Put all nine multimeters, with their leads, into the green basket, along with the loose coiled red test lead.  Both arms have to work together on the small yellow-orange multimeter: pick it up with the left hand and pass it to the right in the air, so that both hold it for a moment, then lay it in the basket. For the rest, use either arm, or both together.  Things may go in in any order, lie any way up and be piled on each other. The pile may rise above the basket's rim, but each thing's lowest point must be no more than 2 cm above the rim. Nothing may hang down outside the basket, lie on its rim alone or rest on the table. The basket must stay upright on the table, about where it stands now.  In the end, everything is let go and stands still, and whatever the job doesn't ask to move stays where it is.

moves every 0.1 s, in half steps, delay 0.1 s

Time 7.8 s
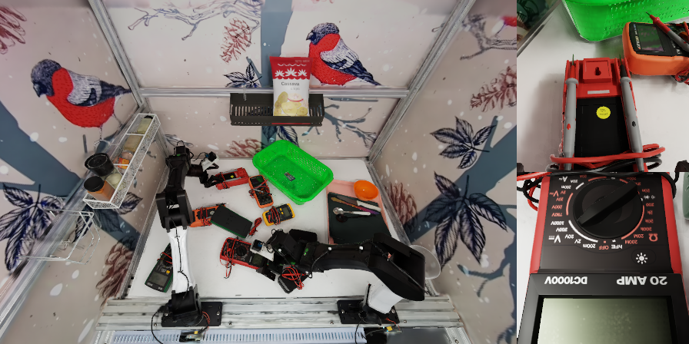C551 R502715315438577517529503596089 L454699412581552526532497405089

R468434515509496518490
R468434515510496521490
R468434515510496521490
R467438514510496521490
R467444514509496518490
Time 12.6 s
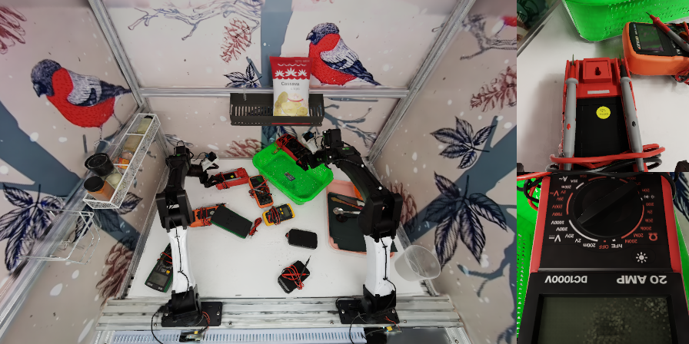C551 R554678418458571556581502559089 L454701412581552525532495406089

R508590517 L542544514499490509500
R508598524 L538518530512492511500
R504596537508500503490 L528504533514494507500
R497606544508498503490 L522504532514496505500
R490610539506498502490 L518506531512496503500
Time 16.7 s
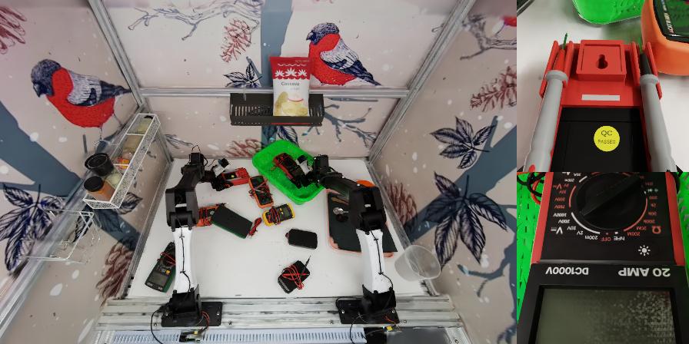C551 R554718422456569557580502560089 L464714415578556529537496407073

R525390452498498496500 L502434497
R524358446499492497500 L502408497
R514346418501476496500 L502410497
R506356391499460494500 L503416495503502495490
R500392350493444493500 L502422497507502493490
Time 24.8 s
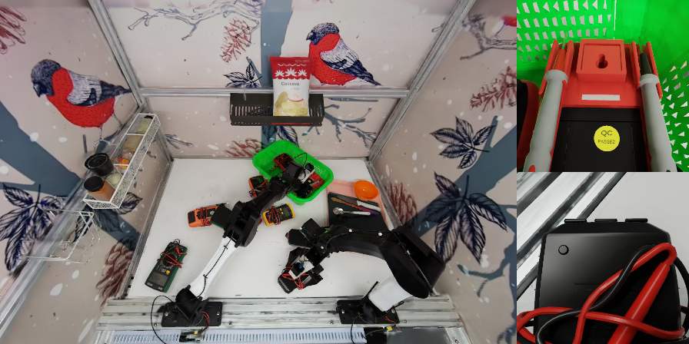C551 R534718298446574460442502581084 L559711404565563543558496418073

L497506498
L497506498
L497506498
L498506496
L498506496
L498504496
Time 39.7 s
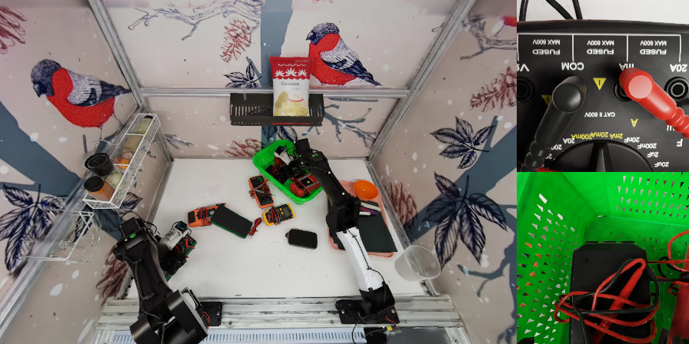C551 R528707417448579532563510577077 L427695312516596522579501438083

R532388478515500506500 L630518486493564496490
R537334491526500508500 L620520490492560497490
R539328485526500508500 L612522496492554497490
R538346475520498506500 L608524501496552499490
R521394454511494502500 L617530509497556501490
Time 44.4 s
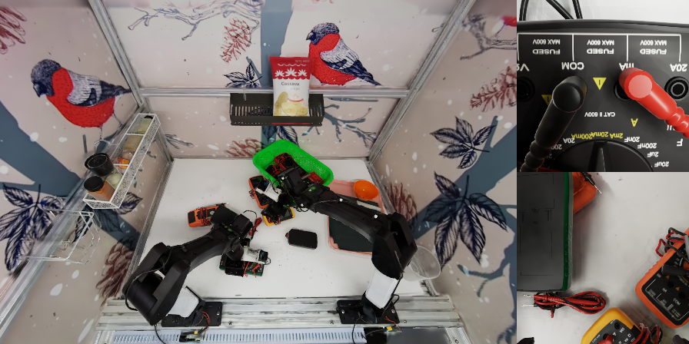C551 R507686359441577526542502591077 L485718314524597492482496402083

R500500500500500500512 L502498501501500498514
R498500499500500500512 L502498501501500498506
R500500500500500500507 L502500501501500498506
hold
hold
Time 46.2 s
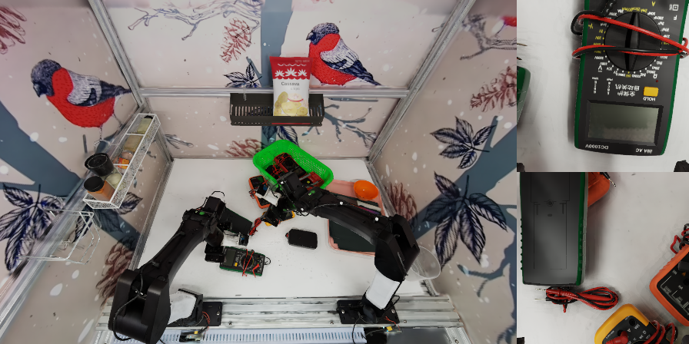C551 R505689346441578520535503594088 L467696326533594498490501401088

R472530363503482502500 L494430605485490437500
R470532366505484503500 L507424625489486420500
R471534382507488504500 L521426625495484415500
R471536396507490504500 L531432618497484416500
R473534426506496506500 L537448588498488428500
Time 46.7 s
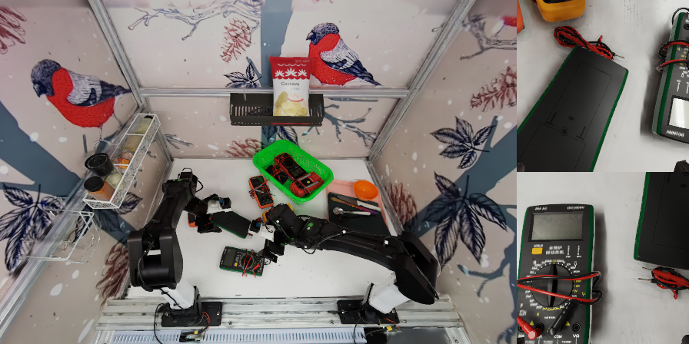C551 R500696318439579510520503598088 L464687350565576501502500400088

R473532450506500506500 L535460570499488441500
R475534480506504506500 L535486541497492457500
R477538499504506505500 L531506528499494470500
R483534508503506502500 L523510520498494482500
R492534509 L515510510495496487500
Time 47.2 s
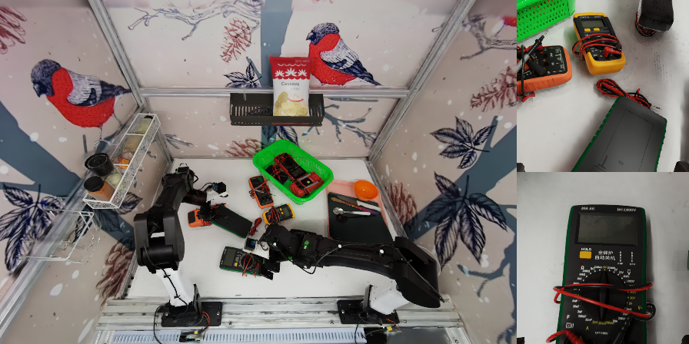C551 R495700311436576510517502599088 L469685359581558506507500400088

R499528504 L512506508494498491500
R502524504 L509504504494498491500
R503526502 L509506501493498493500
R505526503 L510506500492500494500
R504524501 L508506498492500494500
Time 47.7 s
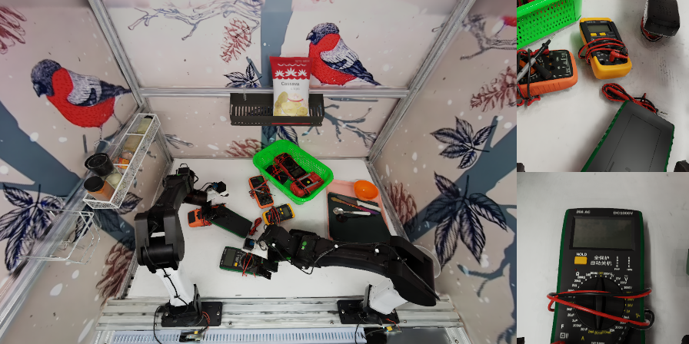C551 R495702311436576511518501598088 L469685360582557507508500400088

R502514501 L506504499493500496500
R500504500
L501496498
L499496497
L498496499
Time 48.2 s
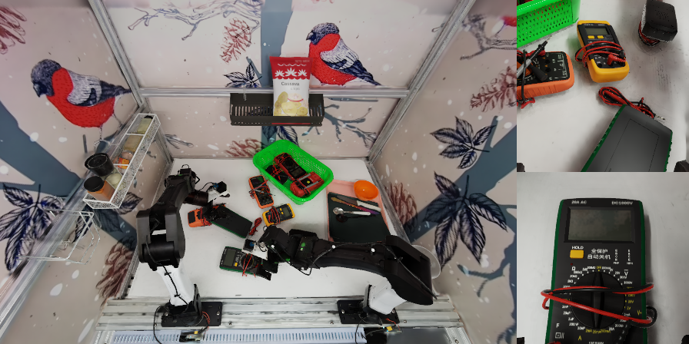C551 R495704312437577512519501598088 L470686360583555505508497400088

hold
hold
hold
L498498503
hold
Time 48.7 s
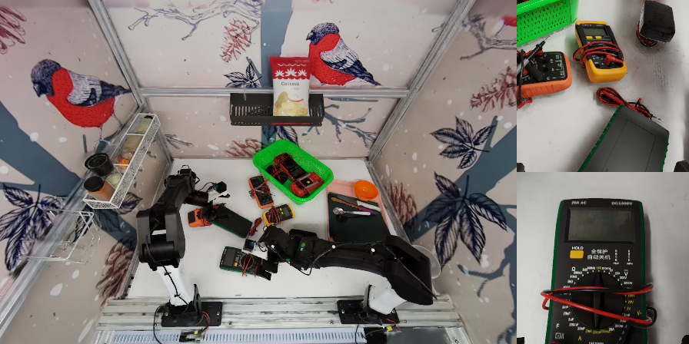C551 R495704311437577512519501598088 L470686360583555505508496400088

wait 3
R481506499500502500500
R461514498500504500500
R453524502
R450524510502504504500
R464504517503506507500
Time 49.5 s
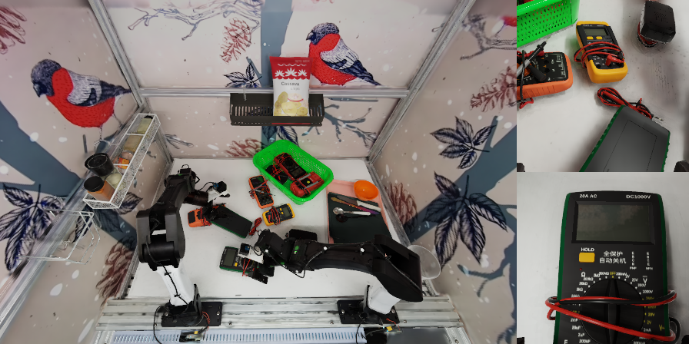C551 R491710309440579510519502598088 L470686360583555505508497400088

R473490518503504509500
R477480513503502509500
R479480513504502508500
R483482510503502507500
R483482510503502507500
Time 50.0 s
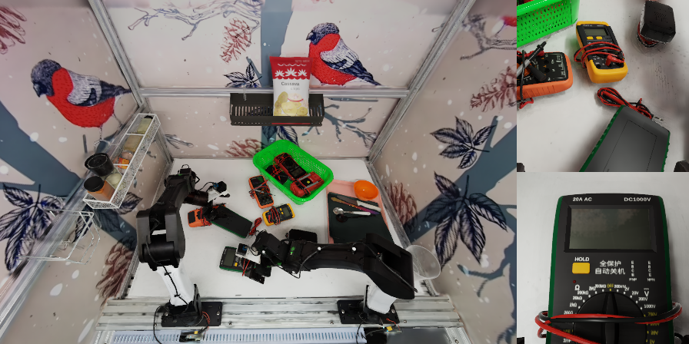C551 R489710311439578512520501598088 L470686360583555505508497400088

R487486508
R491492506
hold
hold
hold
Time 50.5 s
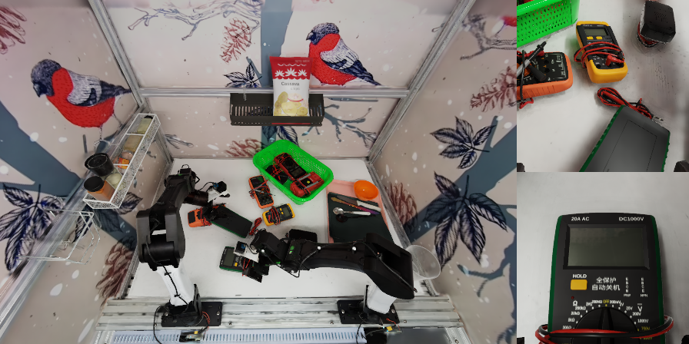C551 R488709311437577512521501598088 L470686360583555505508497400088

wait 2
R496512502
R491522503
R487530505
R484532506
R479528505
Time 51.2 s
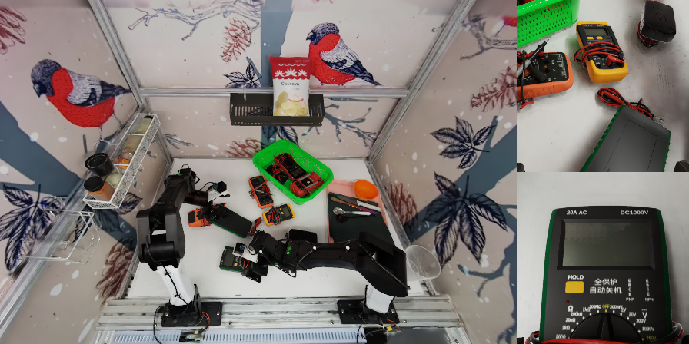C551 R487714312438578512521502598088 L470686360583555505508497400088

R479524505
R478524504
R479524503
R483516500
R488506499
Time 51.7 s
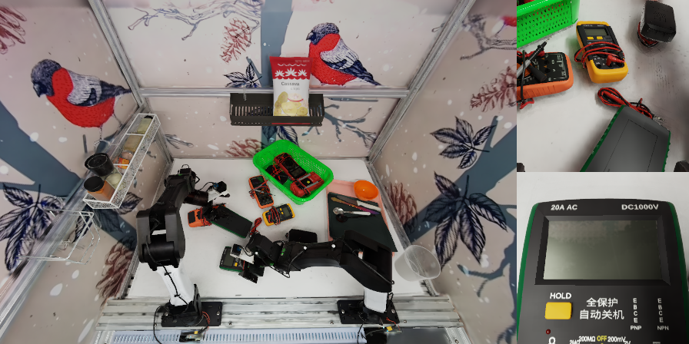C551 R484720313438578512521502598088 L470686360583555505508497400088

R493496500
R494494498
R497496498
hold
hold
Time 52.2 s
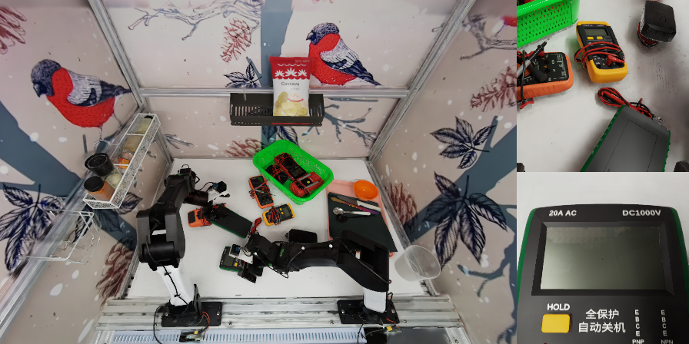C551 R483720313437577512521501598088 L470686360583555505508497400088

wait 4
R500500500500500500460 L496470502
R500500500500500500460 L493438507500498500500
R500500500500500500460 L483428515499494502500
R500500500500500500460 L473438515494490501500
R500500500500500500460 L453458524488484499500
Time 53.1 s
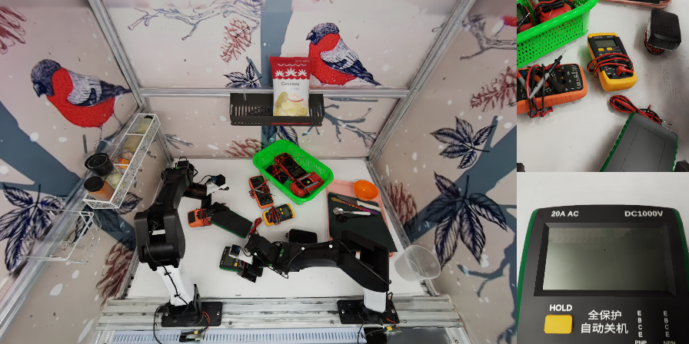C551 R483720313437577512521501598083 L469675364583555509509504400088

L439472536487480498500
R500478500 L445494538485480497500
R500456500 L460508531485484497500
R500428500 L488526514485488497500
R502404501 L504536508487492498500
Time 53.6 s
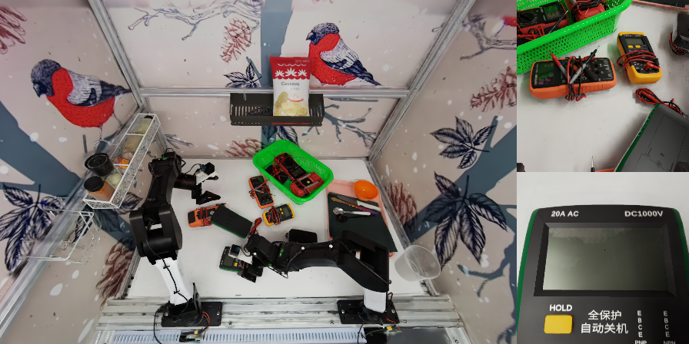C551 R483719313439579512521501598083 L460672372582555516519502402088

R499408502 L506532502489494498500
R493424503502500508490 L503522499491496499500
R493450503503500507490 L503512499494496498500
R497470501 L504512498494498498500
R494468501 L504512498494498498500
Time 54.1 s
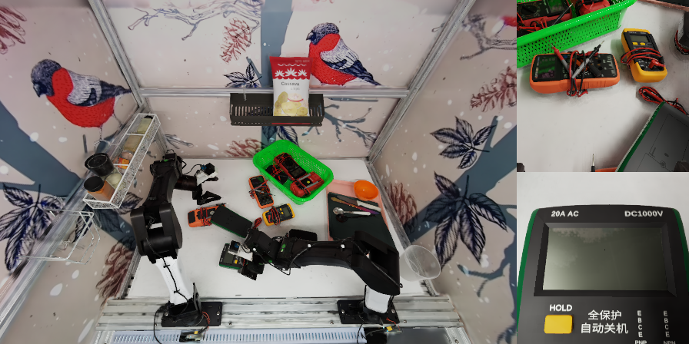C551 R484712312441580512521502598083 L459675373582555518521500402088

R491464503502500508490 L505510496493498500500
R494438513503502509490 L503510495494498498500
R499412523503502509490 L502506497
R512400547504506508490 L501504498
R525406563502508504490
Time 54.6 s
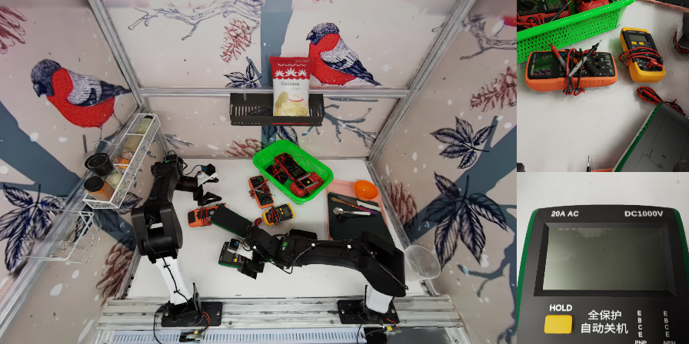C551 R483701314438577513522501598083 L460676372582555517522497402088

R553428596500512500490
R571446616498514496490
R581456627497514493490
R580456629498512496490
R574454627498510499490
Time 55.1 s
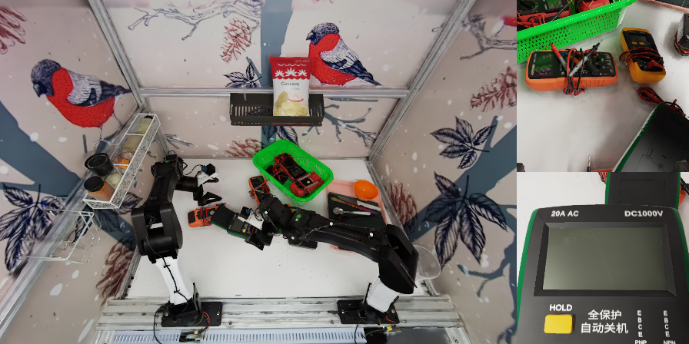C551 R496685343439576525538500592083 L460676373582555517522497402088

R572464626498508499490
R571478627497508498490
R570498629493508496490
R570512629492508494490
R570514629491508496490
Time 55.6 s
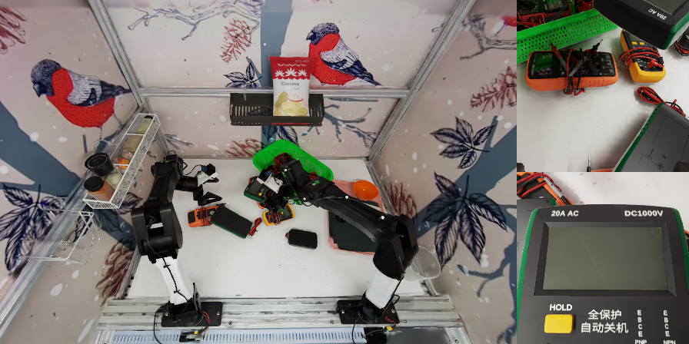C551 R510675370441573535550499587083 L460676373582555517522497402088

R569516631494510498490
R567520632494512501490
R564534635494512501490
R562546636495514504490
R554562623495512504490
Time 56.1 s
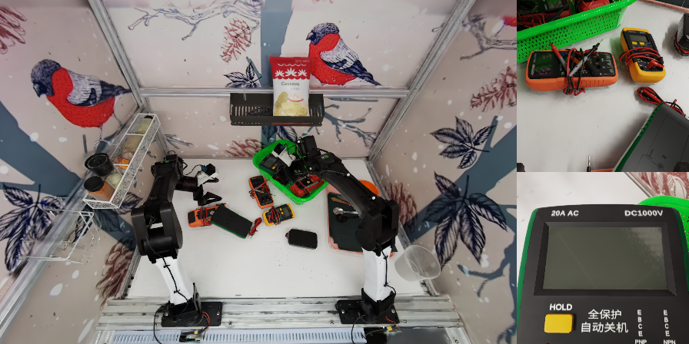C551 R524672400446571545561497579083 L460676373582555517522497402088

R548572607494512506490
R534566578493508503490
R523556559495504504490
R511540529495500504490
R504530512495498504490
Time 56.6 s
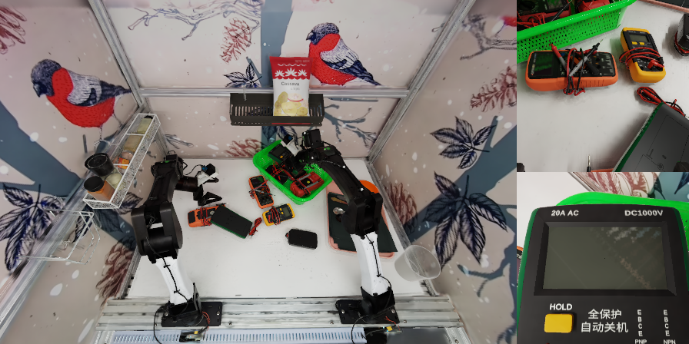C551 R533680417450570550568497573083 L460676373582555517522497402088

R499526504493496503490
R499526504493496503490
R499526504493496503490
R498534503493496503490
R497536501492498502490
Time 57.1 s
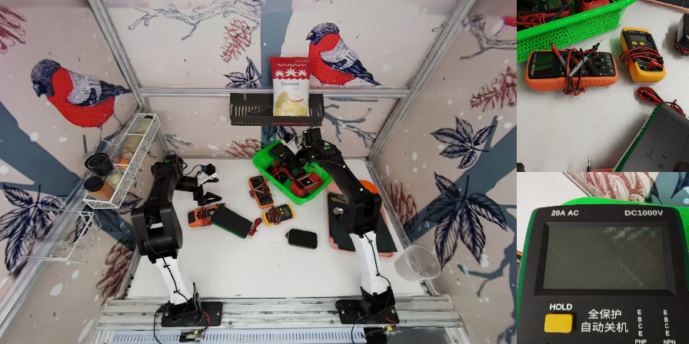C551 R532680417448570548567499574083 L460676373582555517522497402088

R499528502
R502514501
hold
R503496499
R504496501
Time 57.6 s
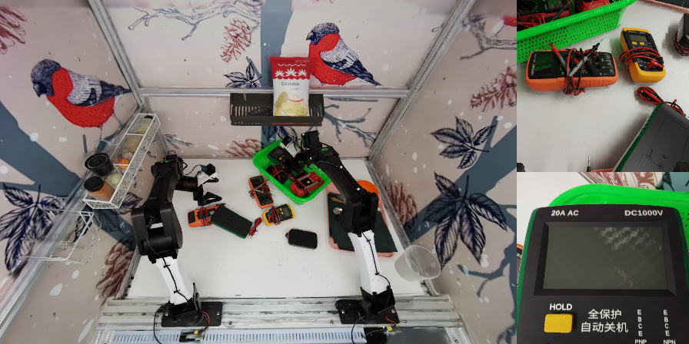C551 R531684417447571546567501574083 L460676373582555517522497402088

R502496501
R502496501
R500496500
R500496500
R500496500
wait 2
R492528509 L528512490500498500500
R482560517 L557524480500496500500
R475588522 L593534469502492501500
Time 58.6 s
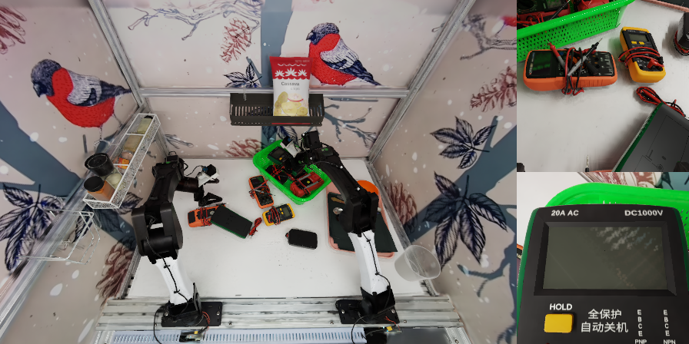C551 R532686418448572546567502574083 L464680370582555515521494403088

R474602528 L612530474508488503500
R476596525 L618532486512482503500
R478580519 L618536500515478503500
R480558515507498500490 L616540511515474503500
R480542515509498501490 L614540517516470501500
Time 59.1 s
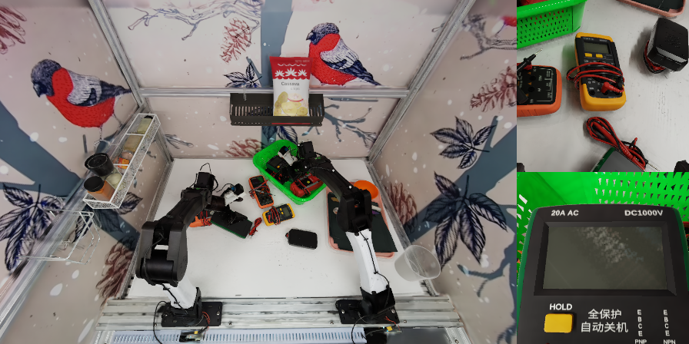C551 R531703420448573545568504573083 L490692355581557512521490403088

R481528514509498501490 L598536530517470500500
R483522510507498500490 L584530540518470498500
R484520506 L555520554519474496500
R485518504 L536524558517478497500
R487520501 L514518551514482497500
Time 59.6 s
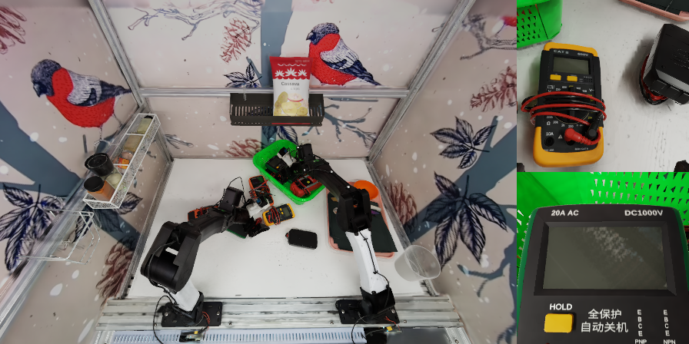C551 R530704422447570547568501573083 L508701353580557519528492404088

R486522500 L505506539513486499500
R488520499 L501496530513490499500
R493516500 L501494527510492500500
R500506500 L499498523509492501500
R505494503 L498500521507492500500
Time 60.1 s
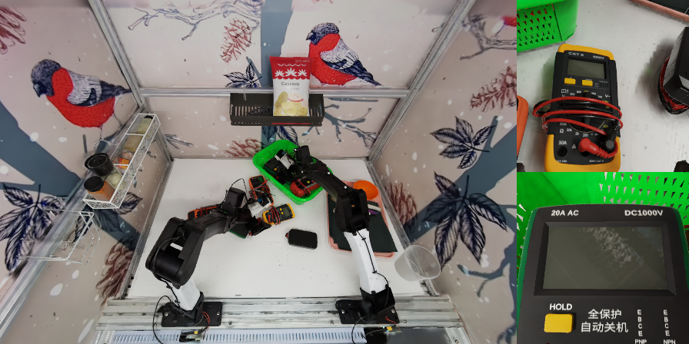C551 R528708421447571546567502574083 L508702356579556524532494406088

R505492503 L498500518507494500500
R505490503 L499502512
R503490502 L498504506
R503492502
R503492502
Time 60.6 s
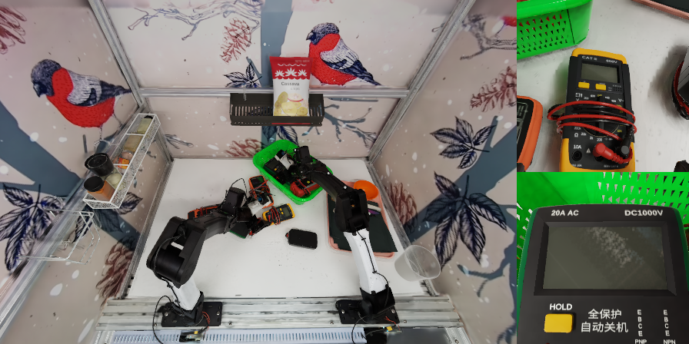C551 R528708421447571547567501574083 L508702358578556528535498406088

R503492502
R502492501
R500492500
R500492500 L514522505497500501492
R500492500 L527542513497502501492
R500492500 L533552515
R500492500 L535542519
